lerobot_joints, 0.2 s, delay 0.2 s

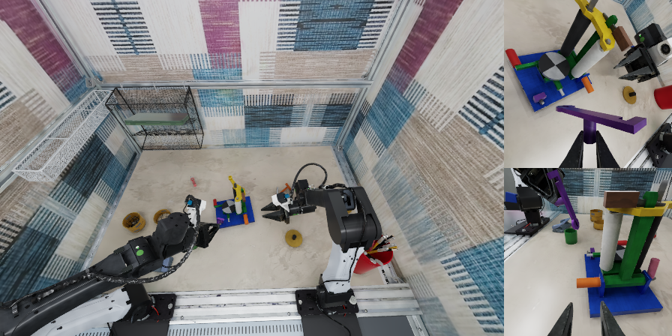R joints 4 110 54 -32 -82 -88, 286 -112 94, -8 99 -15, 100 8 -1, 25. L joints -49 55 33 -13 -1 -39, 209 64 158, 53 -62 -58, -34 -78 52, 11. Camera -45 -60 794, 62 -1 -78, -3 -100 -1
{"right_j1.pos": 4.5, "right_j2.pos": 110.2, "right_j3.pos": 54.0, "right_j4.pos": -31.8, "right_j5.pos": -81.7, "right_j6.pos": -88.5, "right_grip.pos": 27, "left_j1.pos": -49.4, "left_j2.pos": 54.7, "left_j3.pos": 33.0, "left_j4.pos": -12.9, "left_j5.pos": -0.7, "left_j6.pos": -38.9, "left_grip.pos": 12}

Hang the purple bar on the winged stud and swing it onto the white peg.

{"right_j1.pos": 4.5, "right_j2.pos": 110.0, "right_j3.pos": 53.3, "right_j4.pos": -30.7, "right_j5.pos": -81.6, "right_j6.pos": -87.4, "right_grip.pos": 28, "left_j1.pos": -53.9, "left_j2.pos": 59.5, "left_j3.pos": 31.7, "left_j4.pos": -10.3, "left_j5.pos": -10.1, "left_j6.pos": -64.2, "left_grip.pos": 0}
